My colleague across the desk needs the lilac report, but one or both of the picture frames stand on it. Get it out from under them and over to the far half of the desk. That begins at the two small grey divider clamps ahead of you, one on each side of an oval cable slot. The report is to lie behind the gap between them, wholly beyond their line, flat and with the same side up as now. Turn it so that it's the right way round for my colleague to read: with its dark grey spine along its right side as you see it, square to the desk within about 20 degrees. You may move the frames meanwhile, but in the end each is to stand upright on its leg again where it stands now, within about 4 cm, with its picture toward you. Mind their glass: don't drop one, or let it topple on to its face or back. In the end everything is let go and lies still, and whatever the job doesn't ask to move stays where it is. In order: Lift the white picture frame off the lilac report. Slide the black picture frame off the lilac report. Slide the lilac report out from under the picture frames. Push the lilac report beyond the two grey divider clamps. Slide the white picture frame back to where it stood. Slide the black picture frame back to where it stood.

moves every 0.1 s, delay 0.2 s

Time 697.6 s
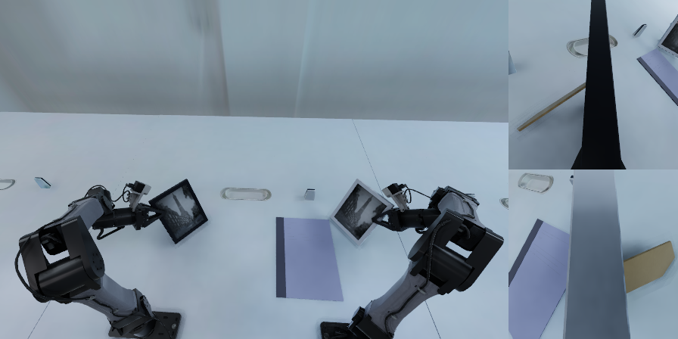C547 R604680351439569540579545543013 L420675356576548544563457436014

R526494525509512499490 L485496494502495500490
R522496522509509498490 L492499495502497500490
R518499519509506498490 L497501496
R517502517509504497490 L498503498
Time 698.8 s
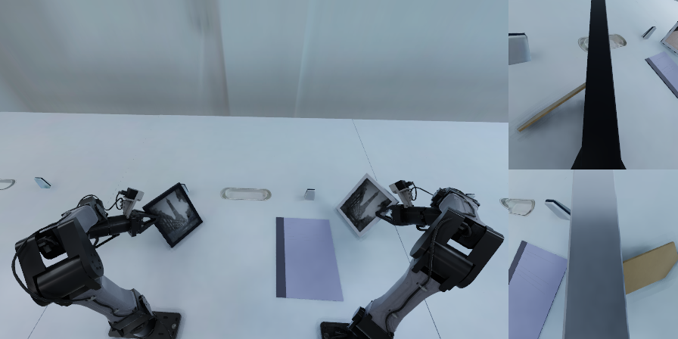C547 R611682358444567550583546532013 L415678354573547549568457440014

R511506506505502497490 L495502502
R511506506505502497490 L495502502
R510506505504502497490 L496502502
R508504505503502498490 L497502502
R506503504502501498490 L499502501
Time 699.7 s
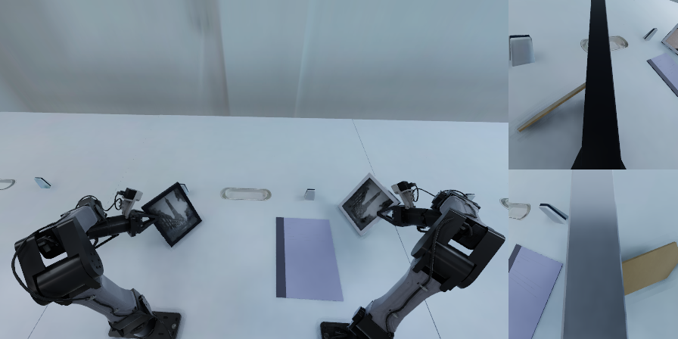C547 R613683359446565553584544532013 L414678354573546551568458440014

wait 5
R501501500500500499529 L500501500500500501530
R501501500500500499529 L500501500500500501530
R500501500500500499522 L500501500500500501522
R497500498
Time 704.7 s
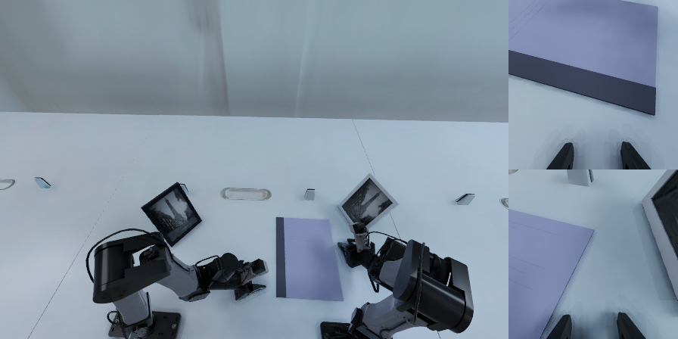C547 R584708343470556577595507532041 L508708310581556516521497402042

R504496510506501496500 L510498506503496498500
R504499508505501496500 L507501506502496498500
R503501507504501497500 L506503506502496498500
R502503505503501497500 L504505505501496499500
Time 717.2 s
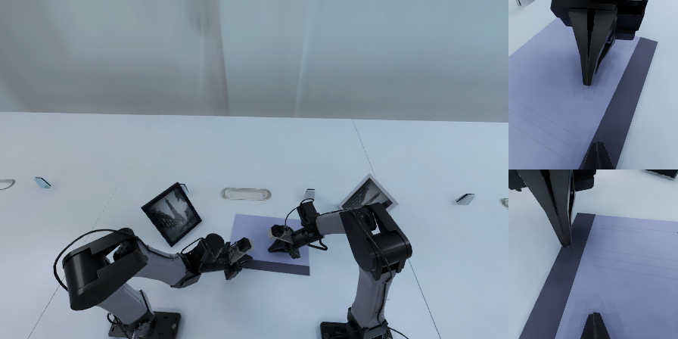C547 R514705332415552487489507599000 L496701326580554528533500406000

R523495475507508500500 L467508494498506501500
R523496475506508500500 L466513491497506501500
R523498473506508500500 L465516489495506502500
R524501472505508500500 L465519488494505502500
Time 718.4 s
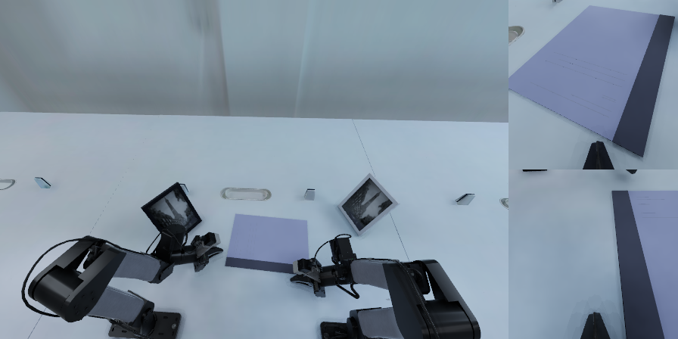C547 R531705308415552506508502600000 L470702333581549531532506406000

R503509490 L495524482490504501500
R502508493 L497522482490503501500
R502508496 L498519485492502500500
R502509498 L499515488494502500500
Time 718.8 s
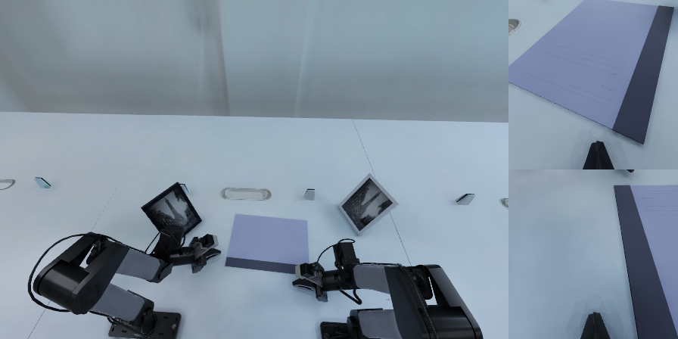C547 R532707305415552507509502600000 L468705332581551529531505405000

R502509498 L499515488493502500500
R502508498 L499515488493502500500
R502507498503501499500 L499513488494502500500
R503507497503501499500 L499512487493502500500
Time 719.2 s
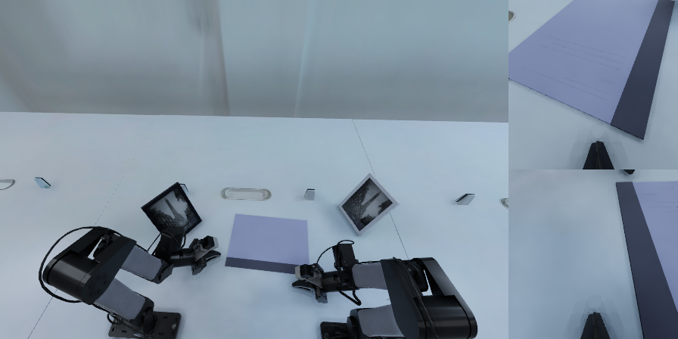C547 R532708305414551506509503600000 L468707332581551528531504405000

R503507497502501498500 L499510487494502499500
R504507496502501497500 L499511487493502500500
R504507496502501497500 L499511487493502500500
R504507496502501497500 L499509489494501500500
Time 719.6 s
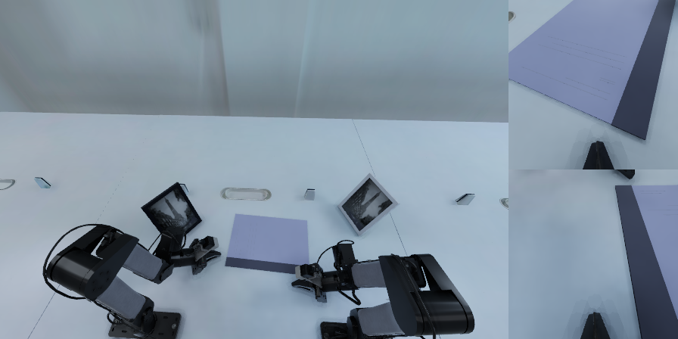C547 R531708305414550507509502600000 L468707332581551528530505405000

R504507496501501497500 L498508491495501500500
R503506497500501496500 L498508492495500501500
R503506497499501496500 L497507494495500501500
R503506497499501496500 L497507494495499502500
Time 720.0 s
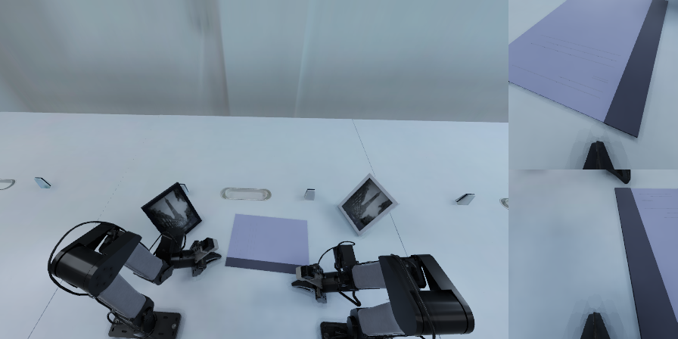C547 R531708305413549508509499600000 L469708330582550526529503404000

R503506497498501496500 L497507494495499502500
R503506497498501497500 L498507495496499502500
R503505497498501497500 L498506495496499502500
R503505497498501497500 L498506495496499502500
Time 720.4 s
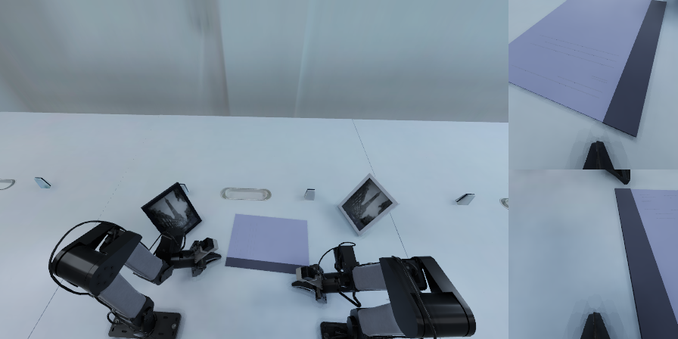C547 R531708305413549509509498600000 L469708330583550526528502404000

R502505497498501497500 L498506495496499502500
R502505497497501497500 L497506496497499502500
R502505498497501497500 L497506496497499502500
R503505498497501497500 L497506496497499502500
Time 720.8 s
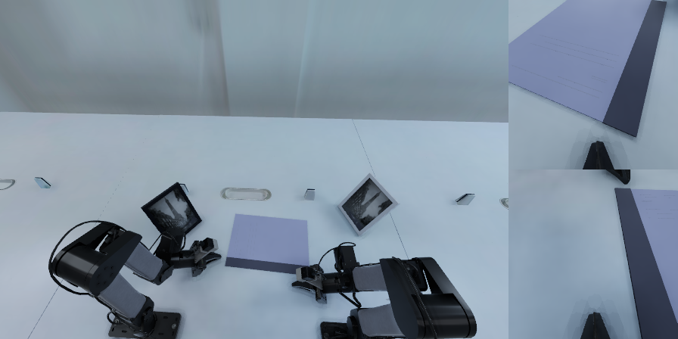C547 R532708305413549509509497600000 L469708330583550526528502404000

R503505498497501497500 L498505497497499502500
R502505498497501497500 L498505498497499502500
R502505498497501497500 L498505498497499501500
R502505498497501497500 L498505497497499501500
R503505498497501497500 L498505497497499501500
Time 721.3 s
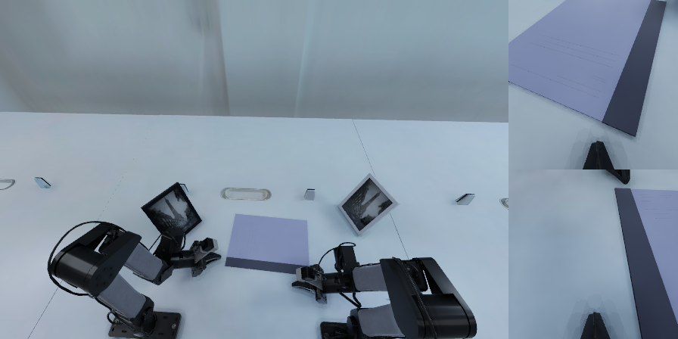C547 R532708305413549509509497600000 L469708330583550525528502404000

R503505498497501497500 L498505498
R502505498497501497500 L498505499
R502505498497501497500 L498505498
R502505498497501497500 L498505498
R503505498497501497500 L498505498
R503505498497501497500 L498505498
R503504501497502497500 L499504499
R503504503497502497500 L501503501
R504504508497504497500 L503504503498497501500
R505504513497506497500 L505505504497496501500
R507504520497509497500 L509504507498495501500
R509504527499511497500 L511504511498494502500
R512504536501513497500 L511504516499491502500
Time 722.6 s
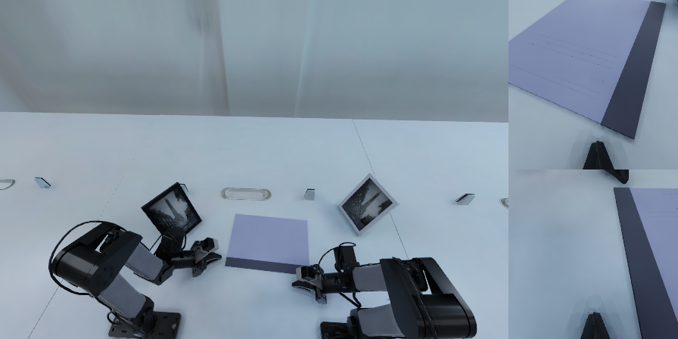C547 R532708305413549509510499599000 L469708330583550525529500404000

R514505543503514496500 L511505520499490502500
R516504549504516494500 L508505523500488502500
R517504553505518493500 L505505525500488503500
R519504556505521492500 L502505525501487503500
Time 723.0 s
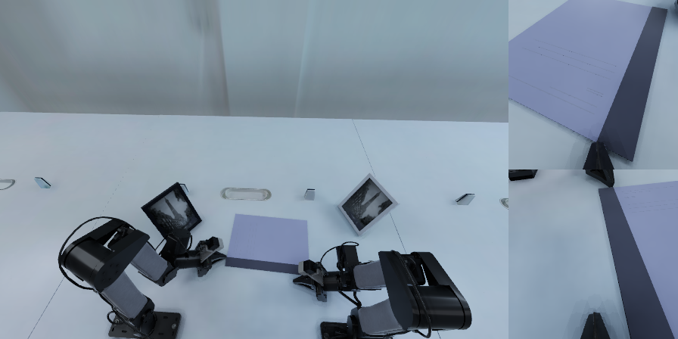C547 R533708309413546514520507598000 L474708330583550526530498405000

R520504557505524493500 L502505526501487504500
R520505559504526492500 L501505526501486504500
R521504559504528493500 L501505526501486504500
R520504556502528494500 L501505526501486503500
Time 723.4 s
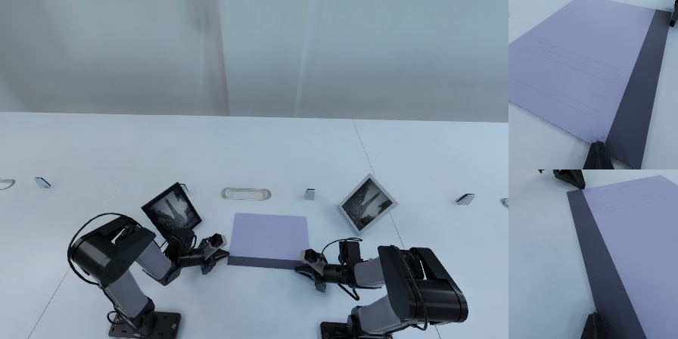C547 R536708319416547527534506594000 L476708333582550530535498407000

R518504553501528495500 L501505526501487503500
R516504550500528495500 L500505527501486503500
R514503549500528496500 L500505526501486503500
R513503549499528497500 L499505526501486503500
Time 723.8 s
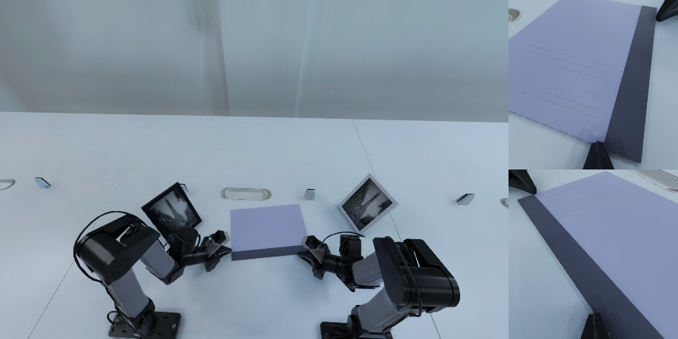C547 R540708333426549546554502584000 L478708336579550535542498409000

R512503549499528498500 L499505525500487503500
R511503549498528499500 L499505525500487503500
R509504546498527500500 L499505525500487503500
R506504544497525501500 L499505525500487503500
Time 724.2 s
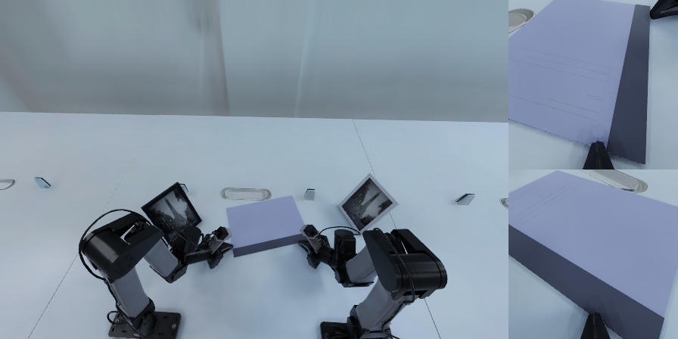C547 R542708343438550560569499572000 L479708340577550540547498412000

R503504542497524501500 L499505524500487503500
R501504541497523502500 L498505524500487503500
R498505538497521502500 L498505523500488502500
R496505538497520503500 L498505523500488502500
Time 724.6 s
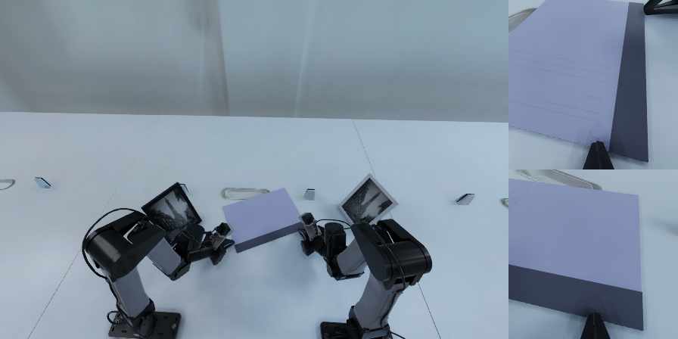C547 R544708357457551575586497551000 L480708344573551546554498416000

R493505537497519503500 L498505523500488502500
R491505537496513504500 L498505522500488502500
R489506536496507504500 L497505522500488502500
R486506535497502504500 L497505522500488502500
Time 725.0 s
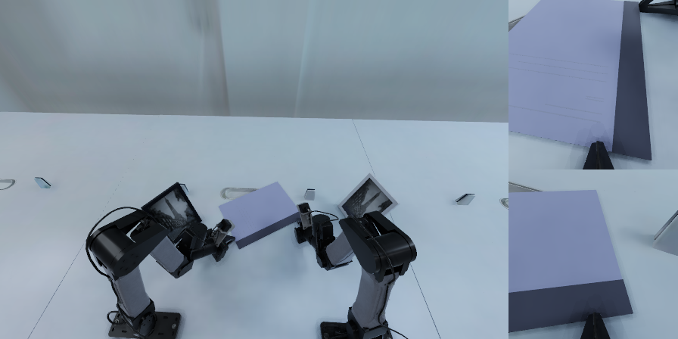C547 R544708368475551582595496532000 L480708348569551551560498420000

R482506534497499504500 L497505522500488502500
R480505533497497504500 L497505522500488502500
R478506533497496504500 L496505521500489502500
R475506532497495504500 L496505521500489502500
